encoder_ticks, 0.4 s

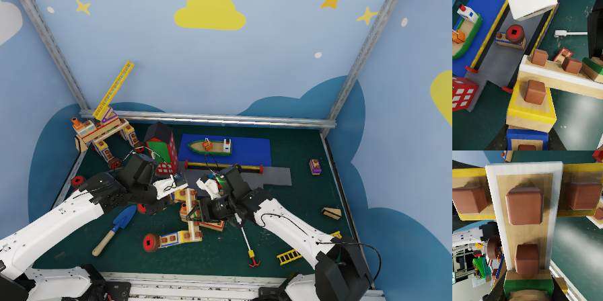R joints 41 80 57 -28 -43 35, 190 8 180, -9 81 -57, 32 -52 -79, 31. L joints -38 73 66 -50 10 28, 244 86 197, 33 -46 -82, -90 -41 -13, 31. Camera -115 -76 901, 62 -1 -78, 3 -100 3
2519,2956,2698,1730,1559,2445,31,1621,2880,2803,1481,2164,2366,31

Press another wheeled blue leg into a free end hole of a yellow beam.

2518,2961,2693,1731,1560,2445,0,1634,2864,2788,1529,2216,2415,0
